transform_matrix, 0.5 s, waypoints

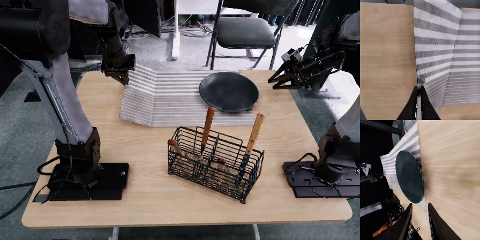R 300 -245 78, 14 73 -67, -10 -67 -74, 32. L 323 256 69, 15 -5 -99, 2 -100 6, 9. Camera -284 80 552, 67 -1 -75, -1 -100 1
right matrix: 0.985 -0.097 0.143 0.300 -0.171 -0.667 0.725 -0.245 0.025 -0.739 -0.673 0.078; gripper: 0.032
left matrix: 0.989 0.015 0.145 0.323 0.023 -0.998 -0.053 0.256 0.144 0.056 -0.988 0.069; gripper: 0.009

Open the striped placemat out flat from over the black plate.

right matrix: 0.985 -0.114 0.128 0.294 -0.171 -0.635 0.753 -0.238 -0.004 -0.764 -0.646 0.079
left matrix: 0.993 0.003 0.117 0.318 0.006 -1.000 -0.028 0.266 0.117 0.028 -0.993 0.033; gripper: 0.000
